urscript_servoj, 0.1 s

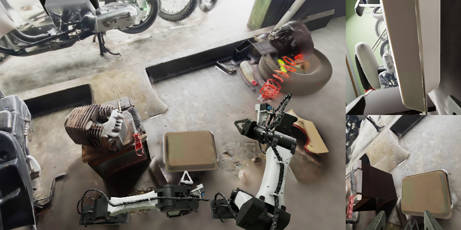R joints -29 62 61 -51 -46 1, 287 -313 145, 73 42 -55, 3 -82 -58, 45. L joints -85 174 74 76 -80 74, 199 -86 -261, 99 -7 -7, -6 15 -99, 93. Camera -143 -3 865, 56 -3 -83, -4 -100 0
servoj([-0.5068, 1.0834, 1.0633, -0.8848, -0.7990, 0.0179]) # right
rq_move(133) # right
servoj([-1.4832, 3.0445, 1.2967, 1.3211, -1.3994, 1.2967]) # left
rq_move(4) # left

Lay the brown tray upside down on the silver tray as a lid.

rq_move(131) # right
servoj([-1.5179, 2.9172, 1.0423, 1.3394, -1.4238, 1.2282]) # left
rq_move(1) # left
